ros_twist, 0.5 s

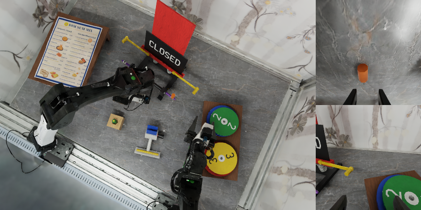R 360 -227 165, 97 13 -22, 13 -99 0, 61. L 327 136 44, -7 32 -95, -98 -18 2, 29. Camera 203 -118 1022, 16 9 -98, 46 -89 -1

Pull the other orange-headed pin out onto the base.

right_twist: {linear: {x: 0.016, y: 0.140, z: 0.006}, angular: {x: -0.02, y: 0.11, z: 0.42}}
right_gripper: {position: 0.040}
left_twist: {linear: {x: 0.001, y: -0.001, z: 0.002}, angular: {x: 0.01, y: 0.01, z: 0.01}}
left_gripper: {position: 0.030}
